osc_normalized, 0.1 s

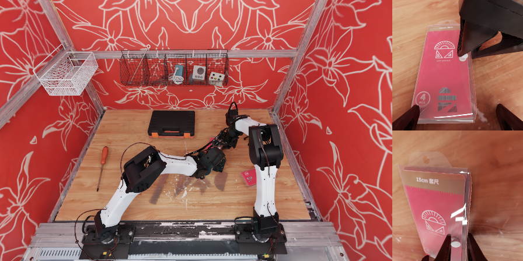R 424 -189 22, 11 33 -94, -35 -87 -35, 21. L 349 -139 21, 72 -27 -64, -38 -92 -3, 93. Camera -197 -51 848, 67 0 -74, -1 -100 0

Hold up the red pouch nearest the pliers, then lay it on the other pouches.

[-0.003, -0.007, 0.008, 0.128, -0.051, -0.001, 0.62, 0.003, 0.001, 0.001, 0.000, 0.000, 0.000, -1.00]
